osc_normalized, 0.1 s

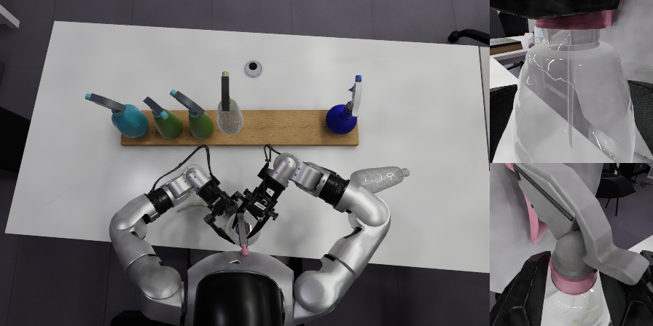R 123 -4 200, -78 55 -29, 57 82 0, 33. L 125 -5 149, -71 -70 2, -70 72 0, 72. Camera 140 -20 859, 20 2 -98, 1 -100 -2

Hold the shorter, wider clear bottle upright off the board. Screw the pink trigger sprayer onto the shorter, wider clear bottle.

[0.000, 0.000, 0.000, 0.000, 0.000, 0.000, 0.41, 0.000, 0.000, 0.000, 0.001, 0.002, -0.003, 0.15]
